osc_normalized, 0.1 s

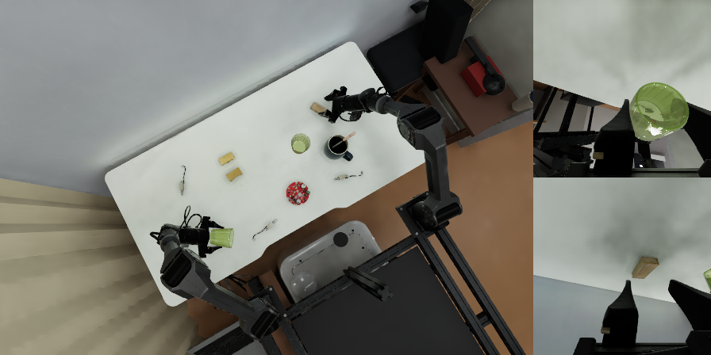R 508 -265 53, 44 37 -82, -64 77 0, 62. L 273 339 43, -35 -52 -78, 83 -57 0, 64. Camera 225 162 1258, 13 -7 -99, -50 -87 0

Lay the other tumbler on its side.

[0.000, 0.000, 0.000, 0.000, 0.000, 0.000, -0.25, 0.000, 0.000, 0.000, 0.003, 0.001, -0.002, 0.53]
